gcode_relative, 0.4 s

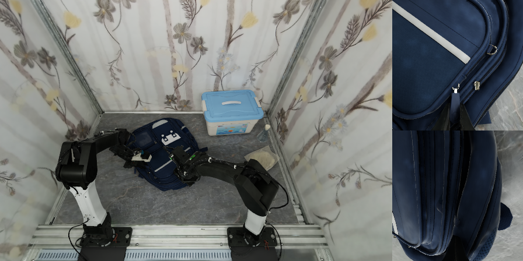R 238 -5 66, 19 25 -95, -60 -74 -31, 0. L 313 199 45, -13 -60 -79, -98 20 0, 14. Camera -134 -64 880, 63 -1 -77, 0 -100 1

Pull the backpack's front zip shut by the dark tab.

T1 G91 G1 X0.0 Y0.0 Z-0.4
T2 G91 G1 X-1.0 Y0.0 Z-1.0 A-0.1 B0.0 C0.2 S7.6
